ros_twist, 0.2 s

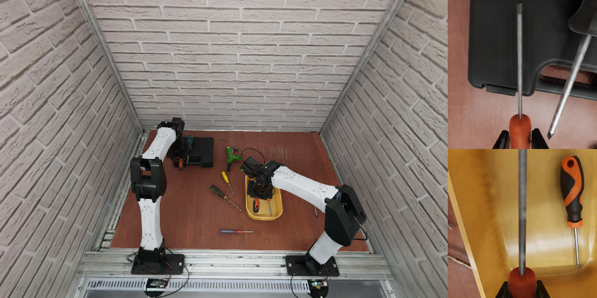R 257 -101 99, 14 -1 -99, -16 -99 -1, 21. L 447 269 103, 8 2 -100, 21 -98 0, 17. Camera -123 53 891, 63 0 -77, 1 -100 1

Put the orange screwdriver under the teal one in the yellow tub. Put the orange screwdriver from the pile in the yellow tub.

right_twist: {linear: {x: 0.005, y: -0.020, z: -0.025}, angular: {x: 0.02, y: 0.02, z: 0.06}}
right_gripper: {position: 0.000}
left_twist: {linear: {x: 0.001, y: 0.002, z: -0.003}, angular: {x: 0.02, y: 0.01, z: 0.00}}
left_gripper: {position: 0.000}
